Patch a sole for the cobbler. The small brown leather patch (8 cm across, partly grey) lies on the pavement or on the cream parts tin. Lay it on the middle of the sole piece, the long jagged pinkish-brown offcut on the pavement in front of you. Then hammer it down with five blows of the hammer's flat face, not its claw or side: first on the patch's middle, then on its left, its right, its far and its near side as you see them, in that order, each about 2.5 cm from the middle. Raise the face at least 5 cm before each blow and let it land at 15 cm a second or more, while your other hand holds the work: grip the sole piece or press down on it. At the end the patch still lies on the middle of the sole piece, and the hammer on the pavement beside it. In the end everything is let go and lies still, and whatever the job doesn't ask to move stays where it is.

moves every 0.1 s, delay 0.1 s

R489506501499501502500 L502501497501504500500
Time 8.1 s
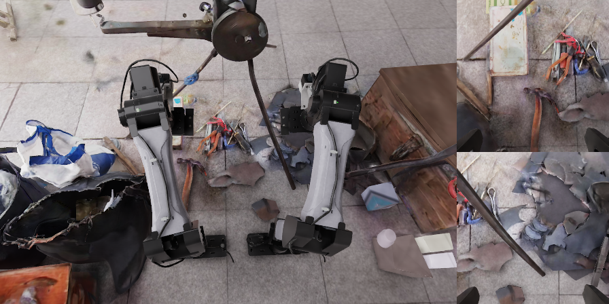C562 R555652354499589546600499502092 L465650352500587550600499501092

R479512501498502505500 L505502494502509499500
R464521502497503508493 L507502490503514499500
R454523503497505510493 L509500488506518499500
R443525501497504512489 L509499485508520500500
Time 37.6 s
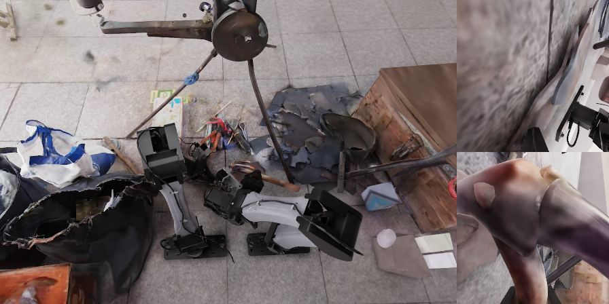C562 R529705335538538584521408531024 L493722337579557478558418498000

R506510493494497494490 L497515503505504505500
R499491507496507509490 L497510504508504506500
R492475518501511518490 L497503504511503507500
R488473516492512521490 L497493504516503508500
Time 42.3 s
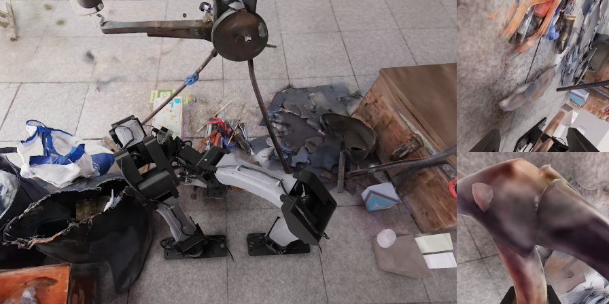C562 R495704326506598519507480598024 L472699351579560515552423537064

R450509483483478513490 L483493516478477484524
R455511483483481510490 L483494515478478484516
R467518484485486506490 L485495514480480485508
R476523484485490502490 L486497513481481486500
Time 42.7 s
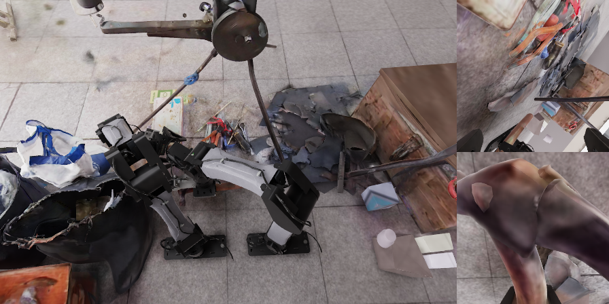C562 R485707325500600507491493599024 L464696356581554524533425557091

R484519484487493502490 L489498511483484487500
R486513485489495503490 L491500510485487489500
R493505491494497502490 L494506507489493493500
R500501497499500499490 L496511504493497497500
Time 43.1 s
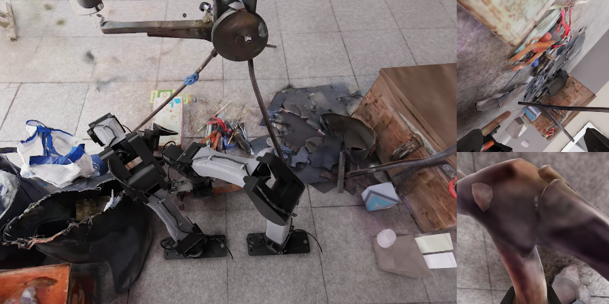C562 R483713324505600501487500599024 L459695359580551530520429567091

R500501496 L499511501494499498500
R498501495 L500511500495499498500
R496501492496499501490 L500511500495499498500
R495501490495499502490 L500511500495499498500
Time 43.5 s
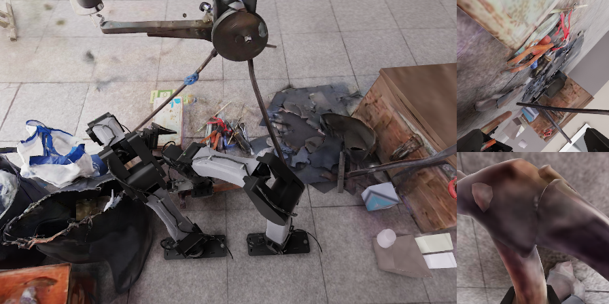C562 R484713326507600505487496599024 L458695360580551531519429568091

R495502490494499502490 L500511500495499498500
R495502490494499502490 L500511500495499498500
R495502490494499502490 L500510500495499498500
R494501490494499502490 L500508500497499499500
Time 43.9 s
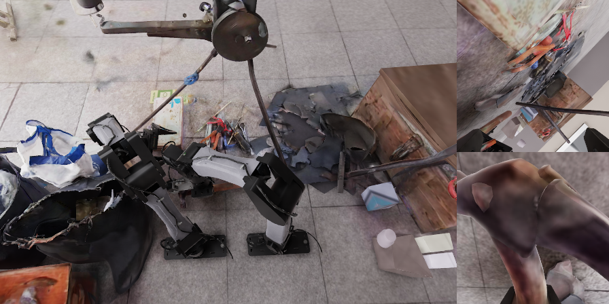C562 R484713326507600505487496599024 L458696360581551530518431570091

R495501490494499502490 L500505500
R495501489494499502490 L500503500
R496502489494499502490 L501503499
R496502489494499502490 L501502499
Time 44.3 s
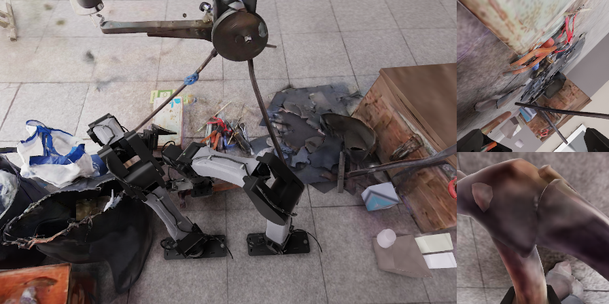C562 R484713326507600505487496599024 L458697360581551530517432571091

R496502489494499502490 L501502499
R496502489494499502490 L501502499
R495502489494499502490 L501503499
R496502489494499502490 L501502499
R496502490495499502490 L501502499
R496501490495499502490 L501502498
R497501490495499502490 L501502498
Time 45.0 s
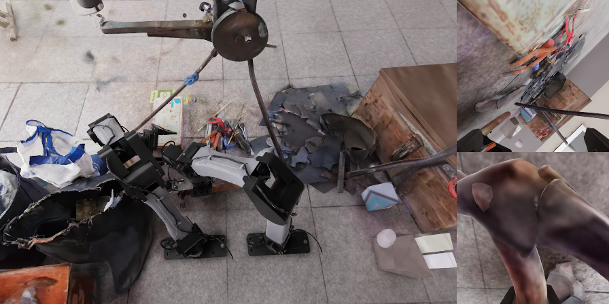C562 R484713326507600504487497599024 L458697360581551530517432571091

R497502491495499502490 L501502498
R497501491495499502490 L501502499
R497502491495499501490 L501502498
R497501491495499501490 L501502498
R497501491495499501490 L501502498
R497501491496499502490 L501502499
R497501491496499502490 L501502498
R497501491496499502490 L501502498
R495506487486503501490 L501502498
R493511484477506501490 L501502498
R494516484472509499490 L501502498
R498517484472511498490 L501502499
R502513484476509497490
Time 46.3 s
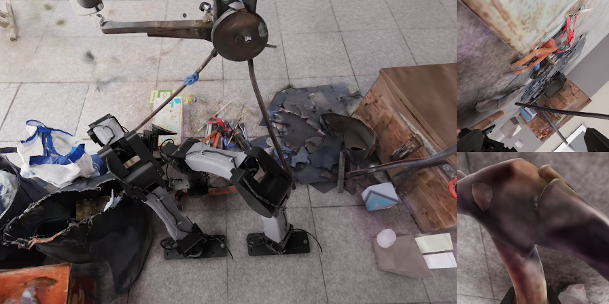C562 R481718324507599488492512599024 L458697360581551530517432571091

R502509483480507498490
R502505484484505498490
R503503484487504499490
R503503485488503499490
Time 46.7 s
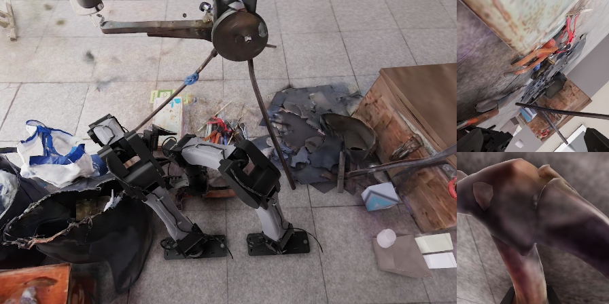C562 R481721324509597477497523597024 L458697360581551530517432571091

R503503485489503499490
R503502485490503499520
R503500486491502499520
R504499486491502500525
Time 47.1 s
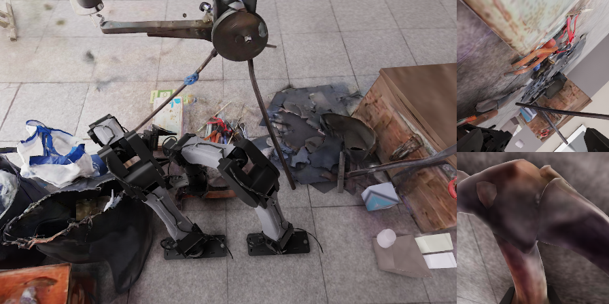C562 R480721323509596474498526597033 L458697360581551530517432571091

R506498488493502499509
R507496488493502498505
R508494489494502498500
R508485489494501497505
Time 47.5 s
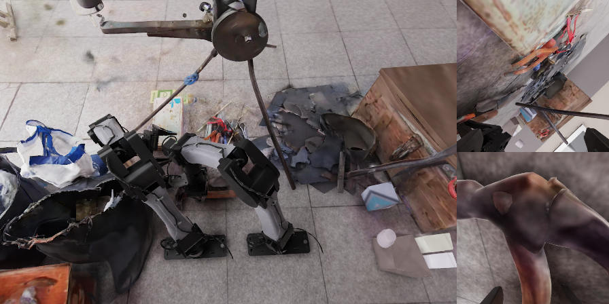C562 R479721323507596473498527596050 L458697360581551530517432571091

R509476489494501497505
R509465489494501497523
R511459487494501497521
R512455486494501497528
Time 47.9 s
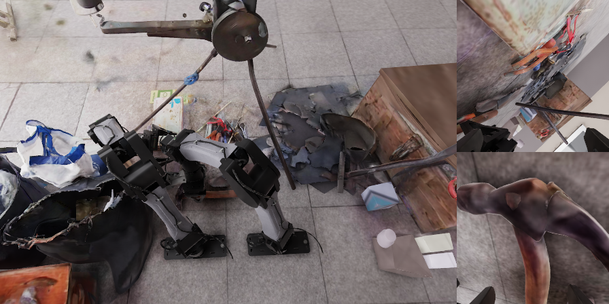C562 R479716324507596473499527596069 L458697360581551530517432571091

R512455485494501498518
R510457485494500499509
R507461485494499500500
R511473483493499498500
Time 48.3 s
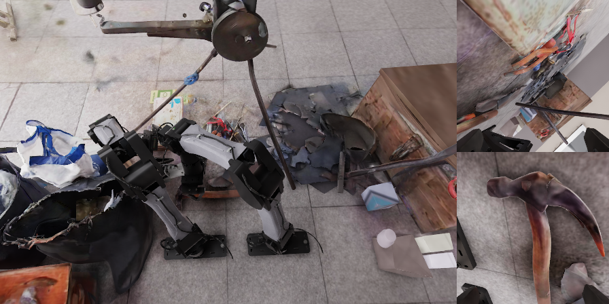C562 R479704325506596474501526596091 L458697360581551530517432571091

R513482482492499496500
R512488483493499497500
R510490485494499498500
R509492486494499498500
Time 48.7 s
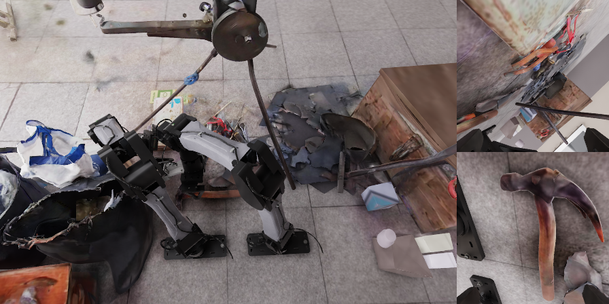C562 R480700324507596472501528596091 L458697360581551530517432571091

R508492487495499499500
R508492487495499499500
R507492487495499499500
R507492488495499499500
R507492488495499499500
R507493488495499499500
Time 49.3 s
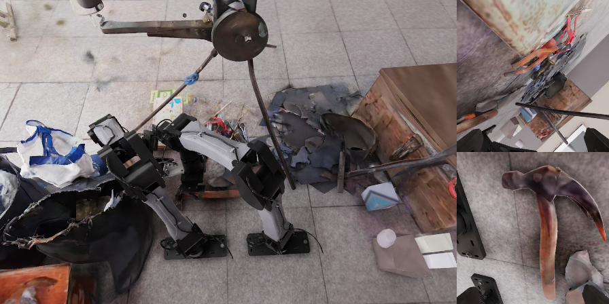C562 R480700324507596472502528596091 L458697360581551530517432571091

R507493487495499499500
R508493487495499499500
R508493487495499499500
R507493487495499499500
R507493487495499499500
R516492490495499499500
R526490493495499499500
R533488495495499499500
R538490495494499498500
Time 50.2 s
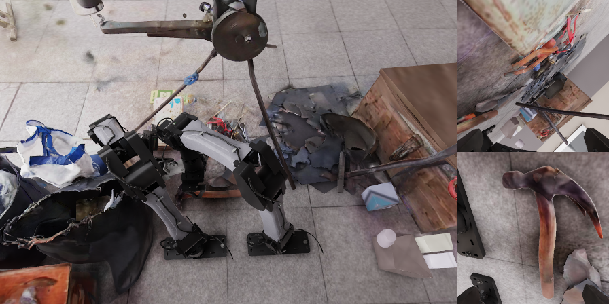C562 R481698325506596473501527596092 L458697360581551530517432571091

R537494494494498496500
R533497491493497496500
R528498489494497495500
R526498489494497495500
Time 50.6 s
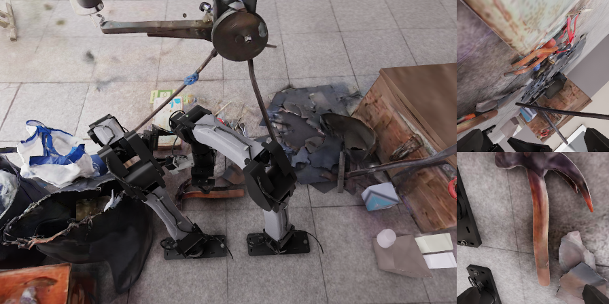C562 R487696328504596472501528596092 L458697360581551530517432571091

R525497489494497495500
R525497489494498496500
R526497489494498496500
R526497489495498496500
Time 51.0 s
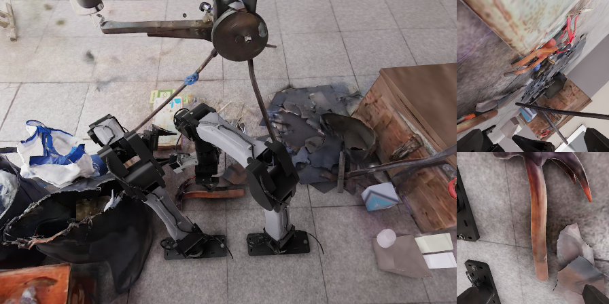C562 R490696329504596472501528596092 L458697360581551530517432571091

R523498488495498495500
R520499487494498495500
R518500486494498495500
R517500486494498495500
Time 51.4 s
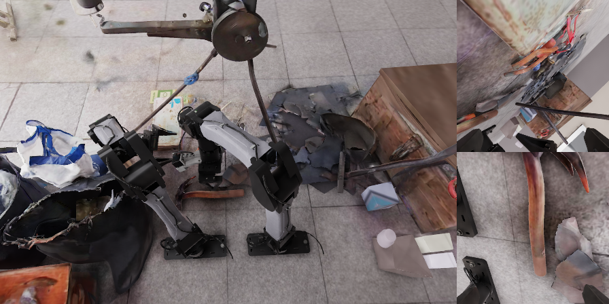C562 R492695329504596472500528596092 L458697360581551530517432571091

R517500486494499495500
R517500486494499495500
R516500486494499496500
R516500486494499495500
R516500486494499495500
R516500486494499496500
R516500486494499496500
R516500486494499496500
R516500486494499496500
R516500486494499496500
R513499488495499496500
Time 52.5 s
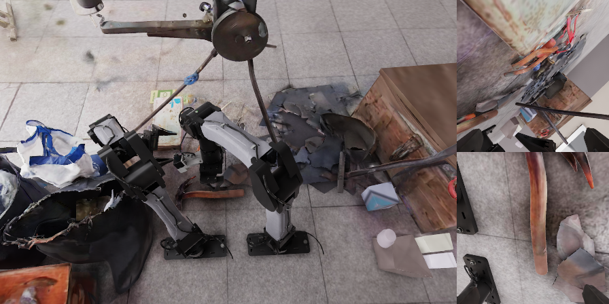C562 R493695328506596471500529596092 L458697360581551530517432571091

R508498492497499497500
R504499495
R502500497
R502500497
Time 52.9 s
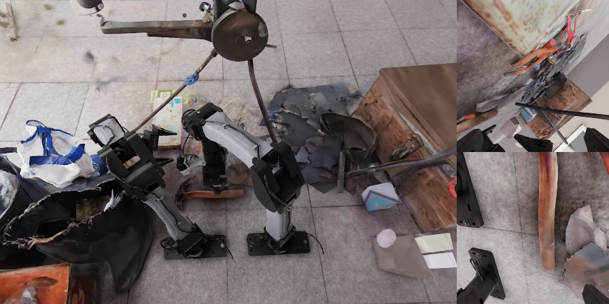C562 R496695327508595468501532595092 L458697360581551530517432571091

R502500498
R502500498
R502500498
R502500498
R502500498
R501500498
R501500498
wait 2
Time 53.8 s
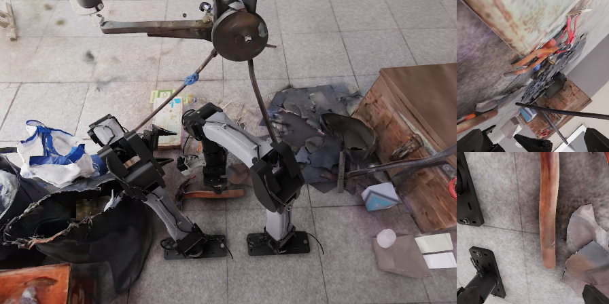C562 R496695326509594468501532595092 L458697360581551530517432571091

hold
hold
hold
hold
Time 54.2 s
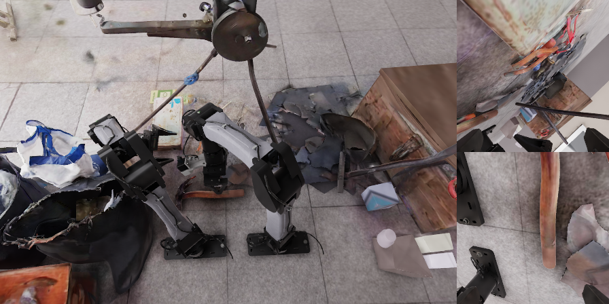C562 R496695326509594468501532595092 L458697360581551530517432571091

hold
hold
hold
hold
